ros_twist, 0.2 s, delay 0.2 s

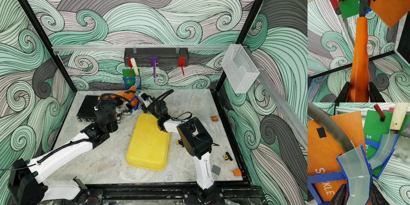R 496 22 216, 73 68 3, 64 -71 29, 34. L 376 176 343, 95 29 -9, -17 26 -95, 28. Camera -126 -55 908, 64 0 -77, -1 -100 0

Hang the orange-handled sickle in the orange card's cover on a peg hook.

right_twist: {linear: {x: 0.000, y: 0.000, z: 0.000}, angular: {x: 0.00, y: 0.00, z: 0.00}}
right_gripper: {position: 0.000}
left_twist: {linear: {x: 0.045, y: -0.056, z: 0.021}, angular: {x: 0.32, y: 0.26, z: -0.02}}
left_gripper: {position: 0.000}
